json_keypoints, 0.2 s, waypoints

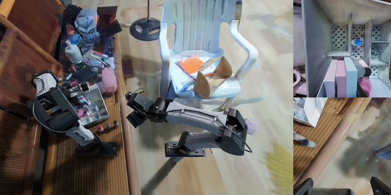R 151 18 141, 38 36 -85, 70 -71 1, 91. L 234 342 110, 15 -30 -94, -91 -42 -1, 36. Camera -170 -28 856, 50 0 -87, 0 -100 0
{"right": {"points": [105.1, -25.6, 243.0, 111.9, 57.6, 140.4, 189.9, -21.9, 141.6]}, "left": {"points": [216.2, 377.0, 223.7, 208.3, 329.8, 110.1, 259.0, 353.3, 110.6]}}

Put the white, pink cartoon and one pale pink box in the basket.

{"right": {"points": [105.1, -25.6, 242.9, 111.8, 57.6, 140.1, 190.0, -22.1, 141.4]}, "left": {"points": [216.4, 378.8, 219.1, 207.8, 334.7, 104.8, 255.3, 357.2, 104.6]}}
